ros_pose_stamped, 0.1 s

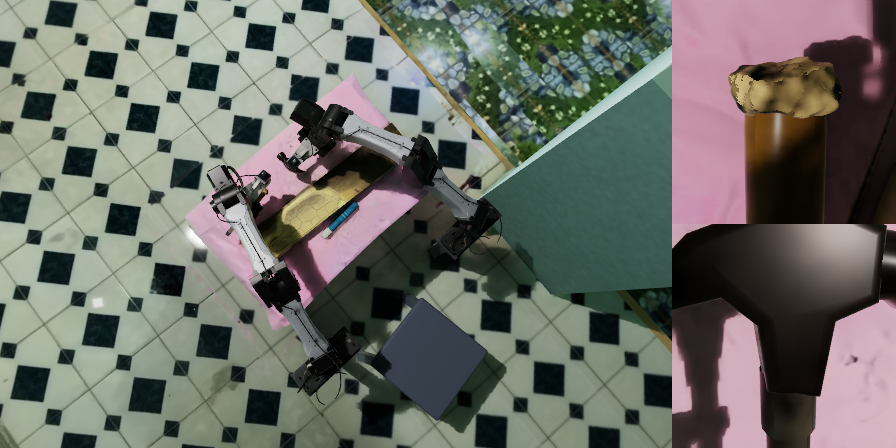R 506 -81 87, 23 22 -95, 96 7 25, 15. L 490 170 70, 9 -16 -98, -98 -18 -6, 24. Camera 77 201 1420, 15 -14 -98, -67 -74 0
right_pose: {position: {x: 0.5056, y: -0.0813, z: 0.0874}, orientation: {x: 0.661, y: 0.733, z: 0.162, w: 0.013}}
right_gripper: {position: 0.0151}
left_pose: {position: {x: 0.4899, y: 0.1701, z: 0.0702}, orientation: {x: 0.764, y: -0.639, z: 0.085, w: 0.033}}
left_gripper: {position: 0.0238}

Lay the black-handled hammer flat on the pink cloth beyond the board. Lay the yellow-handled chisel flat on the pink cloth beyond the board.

right_pose: {position: {x: 0.5260, y: -0.0740, z: 0.0825}, orientation: {x: 0.649, y: 0.734, z: 0.199, w: 0.020}}
right_gripper: {position: 0.0000}
left_pose: {position: {x: 0.4970, y: 0.1673, z: 0.0557}, orientation: {x: 0.759, y: -0.642, z: 0.091, w: 0.051}}
left_gripper: {position: 0.0000}
